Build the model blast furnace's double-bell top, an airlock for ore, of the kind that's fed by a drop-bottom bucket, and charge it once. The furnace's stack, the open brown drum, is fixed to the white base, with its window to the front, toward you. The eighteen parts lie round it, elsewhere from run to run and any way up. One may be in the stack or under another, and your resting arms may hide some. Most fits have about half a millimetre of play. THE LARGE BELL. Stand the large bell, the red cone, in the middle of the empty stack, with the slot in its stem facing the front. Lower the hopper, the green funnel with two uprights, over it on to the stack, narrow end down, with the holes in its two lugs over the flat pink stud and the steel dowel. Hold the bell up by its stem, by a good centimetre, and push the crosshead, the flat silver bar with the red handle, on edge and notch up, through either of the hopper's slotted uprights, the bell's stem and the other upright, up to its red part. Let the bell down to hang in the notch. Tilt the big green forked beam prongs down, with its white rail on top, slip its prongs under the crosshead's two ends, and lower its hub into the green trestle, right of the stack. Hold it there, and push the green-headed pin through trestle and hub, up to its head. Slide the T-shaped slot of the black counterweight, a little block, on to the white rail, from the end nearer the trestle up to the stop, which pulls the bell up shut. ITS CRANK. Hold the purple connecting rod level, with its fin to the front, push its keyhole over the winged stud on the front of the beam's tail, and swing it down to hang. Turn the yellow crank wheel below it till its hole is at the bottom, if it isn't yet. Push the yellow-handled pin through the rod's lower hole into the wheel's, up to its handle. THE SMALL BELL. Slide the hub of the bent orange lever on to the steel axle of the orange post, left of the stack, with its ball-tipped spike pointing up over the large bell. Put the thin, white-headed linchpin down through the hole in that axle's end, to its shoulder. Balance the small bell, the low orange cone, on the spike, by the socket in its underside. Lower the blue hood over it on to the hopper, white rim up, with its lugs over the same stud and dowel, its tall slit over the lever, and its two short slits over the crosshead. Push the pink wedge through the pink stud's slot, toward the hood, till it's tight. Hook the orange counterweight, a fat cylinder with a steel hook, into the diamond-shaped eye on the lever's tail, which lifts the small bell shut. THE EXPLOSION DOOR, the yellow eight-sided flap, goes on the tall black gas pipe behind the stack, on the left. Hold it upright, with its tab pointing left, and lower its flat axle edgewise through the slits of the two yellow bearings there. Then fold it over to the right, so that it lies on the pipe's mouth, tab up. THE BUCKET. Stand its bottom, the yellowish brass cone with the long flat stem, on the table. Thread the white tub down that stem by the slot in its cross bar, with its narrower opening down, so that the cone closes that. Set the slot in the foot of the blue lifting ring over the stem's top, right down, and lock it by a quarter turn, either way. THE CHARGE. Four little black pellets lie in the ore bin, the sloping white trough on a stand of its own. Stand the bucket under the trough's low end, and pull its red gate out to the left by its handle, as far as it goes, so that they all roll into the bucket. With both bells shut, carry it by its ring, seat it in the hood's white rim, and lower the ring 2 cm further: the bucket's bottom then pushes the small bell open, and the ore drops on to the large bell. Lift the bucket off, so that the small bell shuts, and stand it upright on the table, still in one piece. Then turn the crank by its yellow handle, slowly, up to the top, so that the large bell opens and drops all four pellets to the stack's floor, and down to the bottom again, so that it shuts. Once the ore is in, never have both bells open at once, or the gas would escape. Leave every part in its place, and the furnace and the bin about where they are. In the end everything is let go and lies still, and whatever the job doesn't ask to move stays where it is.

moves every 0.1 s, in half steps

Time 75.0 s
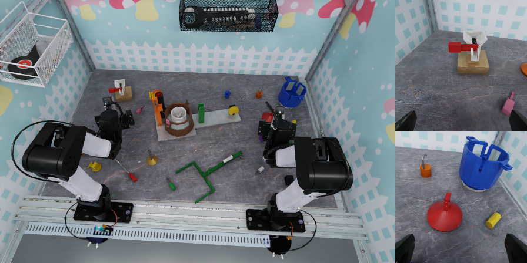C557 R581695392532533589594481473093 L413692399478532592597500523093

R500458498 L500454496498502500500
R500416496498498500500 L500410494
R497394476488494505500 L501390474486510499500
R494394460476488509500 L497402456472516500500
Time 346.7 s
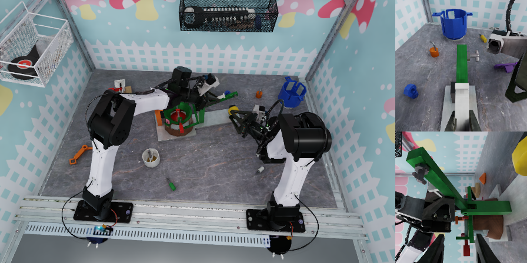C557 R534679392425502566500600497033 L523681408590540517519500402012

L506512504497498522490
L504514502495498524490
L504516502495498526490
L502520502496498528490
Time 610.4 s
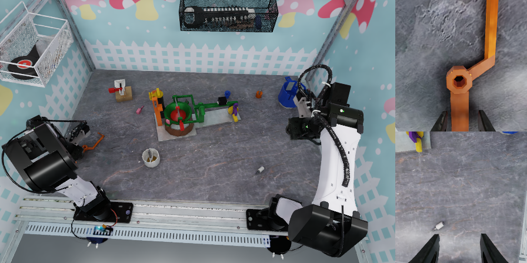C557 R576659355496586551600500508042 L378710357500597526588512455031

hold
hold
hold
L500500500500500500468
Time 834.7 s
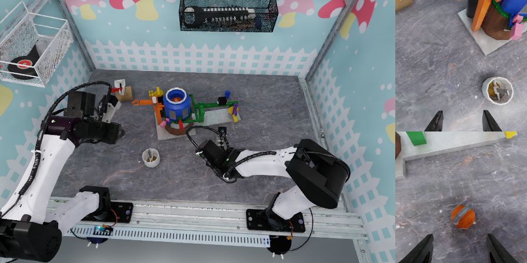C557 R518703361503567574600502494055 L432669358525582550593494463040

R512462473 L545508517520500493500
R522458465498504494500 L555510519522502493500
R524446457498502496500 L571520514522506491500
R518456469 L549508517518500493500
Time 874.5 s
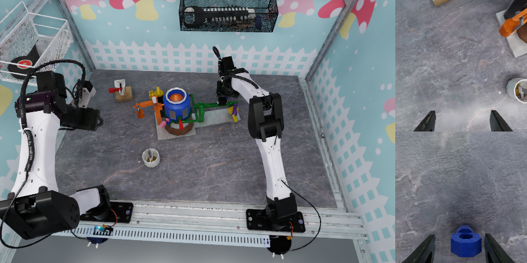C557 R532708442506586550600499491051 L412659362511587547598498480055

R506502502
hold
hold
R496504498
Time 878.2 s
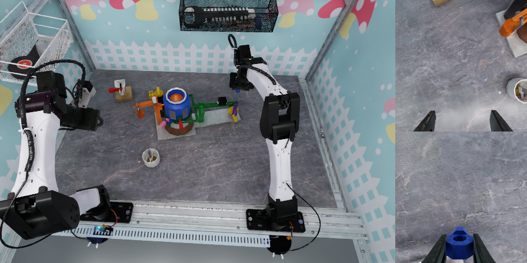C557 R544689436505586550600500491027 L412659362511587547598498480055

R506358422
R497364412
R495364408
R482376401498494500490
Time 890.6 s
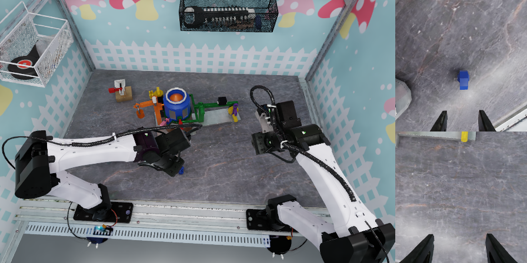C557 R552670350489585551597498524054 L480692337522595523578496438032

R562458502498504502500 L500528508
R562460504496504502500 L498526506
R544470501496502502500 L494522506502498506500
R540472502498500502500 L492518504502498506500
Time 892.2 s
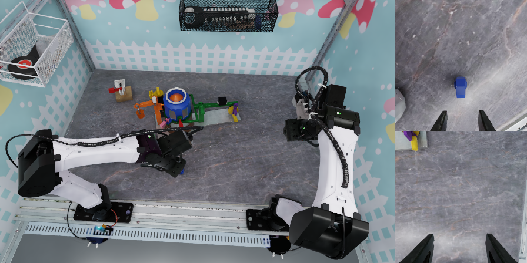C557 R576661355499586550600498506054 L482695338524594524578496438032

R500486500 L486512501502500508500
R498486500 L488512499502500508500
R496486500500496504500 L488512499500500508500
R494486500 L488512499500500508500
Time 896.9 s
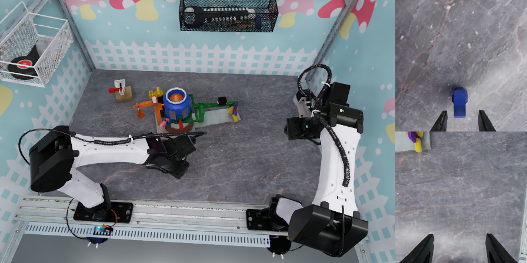C557 R576659355497586550600499508054 L484703340522595523578497438032

L500526504
L498526504
L496528502
L494530502
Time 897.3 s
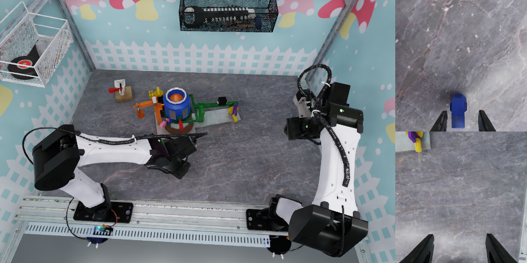C557 R576659355497586550600499508054 L484705340522595523578497438032

L494526502
L494520500
L494514500
L492512498
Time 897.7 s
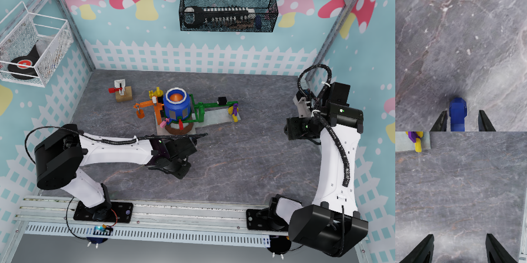C557 R576659355497586550600499508054 L485706341523595523578496438032

L490514499498502506500
L490514499498502506500
L490514499498502506500
L490512499498502506500
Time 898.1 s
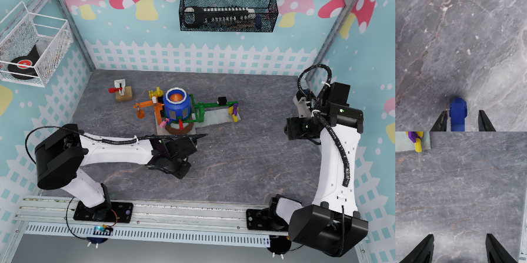C557 R576659355497586550600499508054 L485707341523595523578497437032

L490512499
L492510498
L492508496
L492508496
L492508496
L492508496
L492508496
L492508496
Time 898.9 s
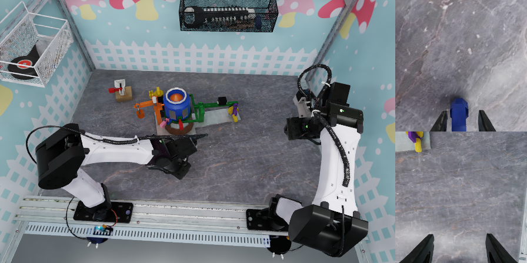C557 R576659355497586550600499508054 L484707341522595522578497437032

L494508498
L496504498
L496502498
hold
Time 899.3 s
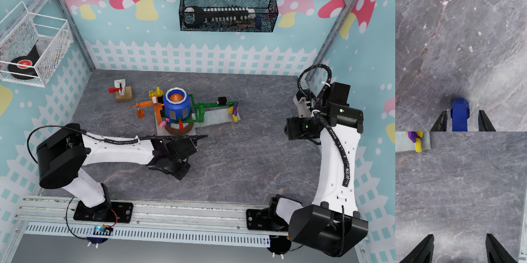C557 R576659355497586550600499508054 L484708341521595522578498437032

hold
L498500500500500500468
L498500500500500500468
L498500500500500500487
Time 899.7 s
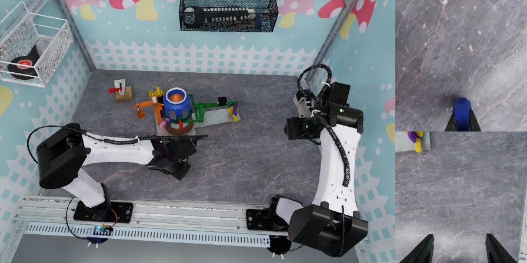C557 R576659355497586550600499508054 L484708340521595522577497437012

L498500500500500500489
L498500500502500500489
L498500500502500500489
hold
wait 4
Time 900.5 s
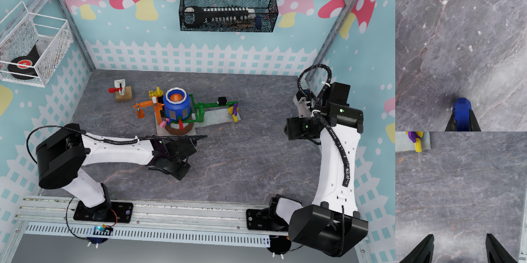C557 R576659355497586550600499508054 L484708340521595522577497437012

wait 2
L496476502
L496454502
L481426517500488502490
L474400534502478498490
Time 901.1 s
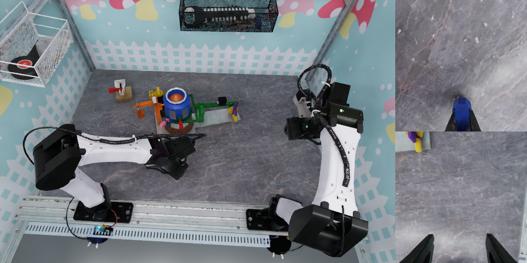C557 R576659355497586550600499508054 L481704341518596522578499438012

L455388551504464494490
L433394554502456496490
L415402547500452500490
L408406541498450500490
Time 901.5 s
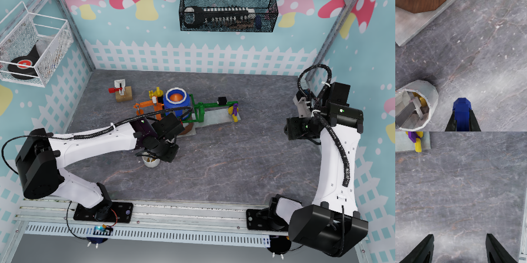C557 R576659355497586550600499508054 L471690349514595527590499457012

L404408530500448500490
L401408522500448500490
L421436513500458500490
L442462505500470500490
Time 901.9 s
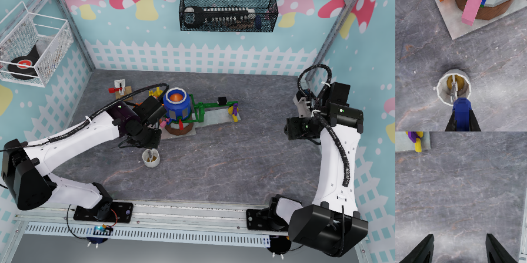C557 R576659355497586550600499508054 L457679353506595530598500480012

L466484500500482500490
L484494501500488498490
L492500500502492496490
L494506500502494496490
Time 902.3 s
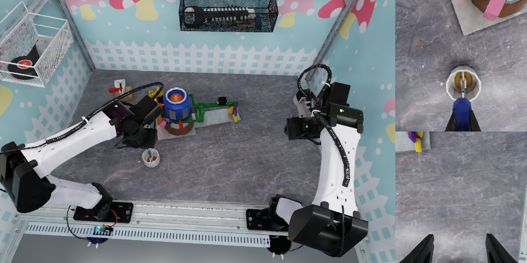C557 R576659355497586550600499508054 L453680352503596528599501484012

L498506504504494496490
L504498508506494494490
L507496510506494494490
L507496510506496494490
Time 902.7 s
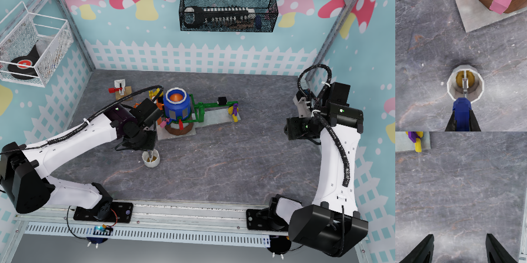C557 R576659355497586550600499508054 L453683352503596528599502485012

L505494510506496494490
L504492508504496494490
L505486510506496494490
L504486508506496494490
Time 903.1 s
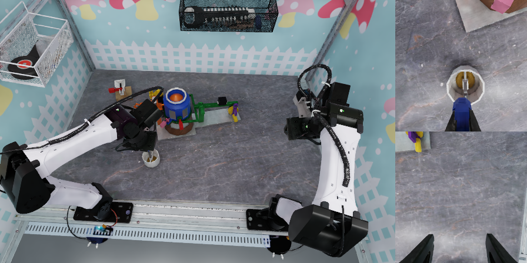C557 R576659355497586550600499508054 L453683352503596528599501485011

L504486508504496494490
L504486508504496494490
L504486508504496494490
L506486506504498494490
L506486506504498494490
L506486506504498494490
L506486506504498494490
L506486506504498494490
L506486506504498494490
L506488506504498496490
L506490506
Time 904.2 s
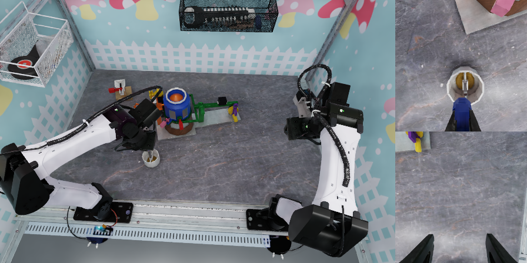C557 R576659355497586550600499508054 L453683352504596529599501486011

L506492506
L506492506
L504492504
L504492504
L504492504
L504492504
L504492504
L504492504
L504494504
L502496502
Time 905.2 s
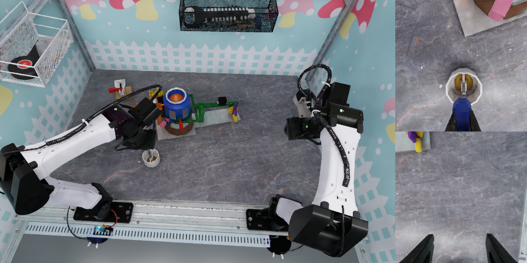C557 R576659355497586550600499508054 L453682353504595530599500486012

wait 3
L502506498
L504512496
L504514496500498500490
L502520494
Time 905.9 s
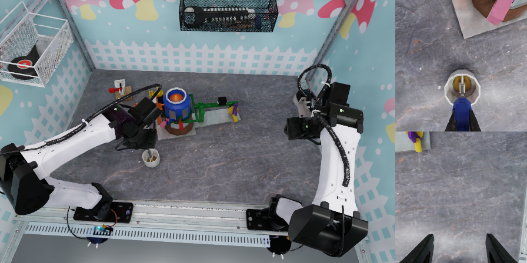C557 R576659355497586550600499508054 L454682353505595531599498488012

L499528490
L497530488
L495526488
L495520490
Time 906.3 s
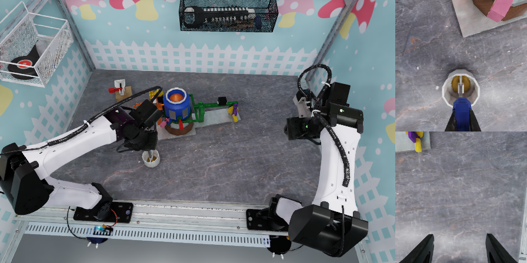C557 R576659355497586550600499508054 L454684353506595531599498489012

L496516492
L495516490
L493518490
L493518490
L494518492
L494516492
L494516492
L493516490
L493516490
L494516492
L494516492
L494516492
L494516492
L494516492
L494516492
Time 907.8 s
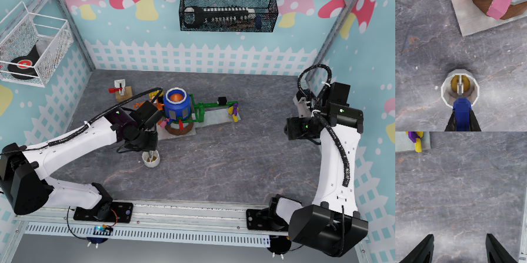C557 R576659355497586550600499508054 L454685352505595531599498488012

L494512494
L496506498
hold
hold
L498508500
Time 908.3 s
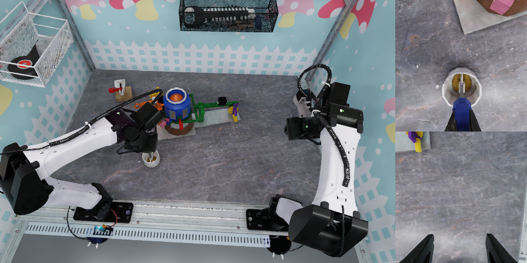C557 R576659355497586550600499508054 L454685352505595531599499488012

L498512500
L498518500
L498518500498498500490
L500518502
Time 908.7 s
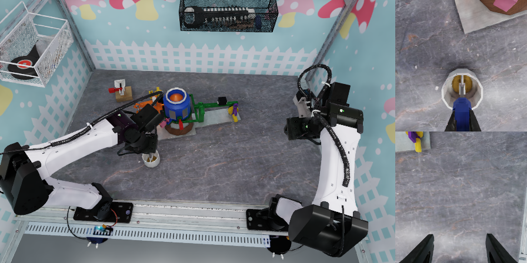C557 R576659355497586550600499508054 L454687352504595531599499488012

L498520500
L498516498
L498512498
L500508498
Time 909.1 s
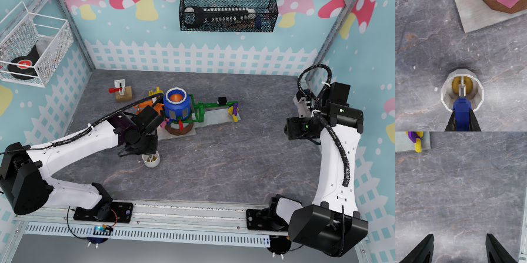C557 R576659355497586550600499508054 L454689352505595531599499488012

L500506498
L500506498
L498506500
L498506500
L500506500
L500506498
L500506498
L500506498
L500506498
L500506498
L500506500498510500490
L500506500498522500490
L500504498498532500490
L500502498496538500490
L502502496496540500490
